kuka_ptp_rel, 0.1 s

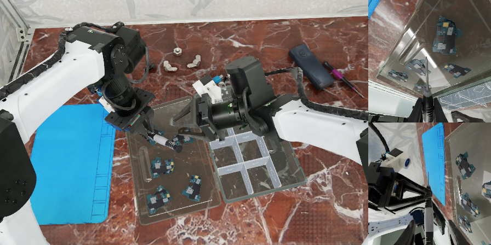R joints 31 107 60 6 -54 60, 302 39 132, -4 92 -39, -8 -39 -92, 39. L joints -24 112 92 -74 20 -77, 298 113 113, -22 -28 -93, 82 -58 -1, 13. Camera 5 -9 726, 46 6 -89, 1 -100 -6

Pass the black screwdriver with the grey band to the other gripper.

R: PTP_REL {A1 1.29, A2 0.24, A3 -0.75, A4 3.90, A5 1.38, A6 2.39}
R: GRIP(38.3)
L: GRIP(0.0)
